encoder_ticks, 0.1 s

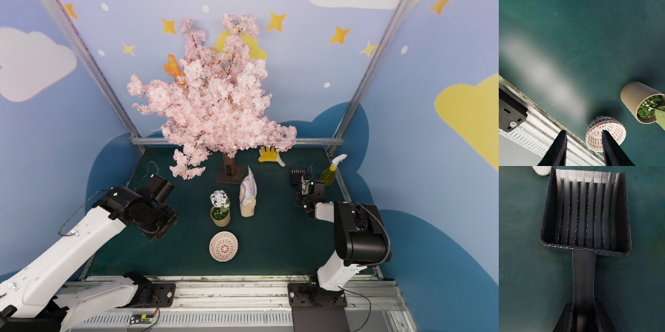R joints -4 99 39 14 -3 -3, 402 -327 26, 69 -1 -73, -1 -100 0, 22. L joints -27 69 66 -79 -1 -82, 183 216 184, 14 -5 -99, 81 -57 14, 35. Camera -45 -55 805, 63 -1 -78, 0 -100 1
1998,3178,2487,2211,2016,2016,22,1739,2828,2796,1150,2037,1120,35

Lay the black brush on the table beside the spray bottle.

1995,3204,2496,2267,2008,2005,12,1739,2828,2796,1150,2037,1120,36
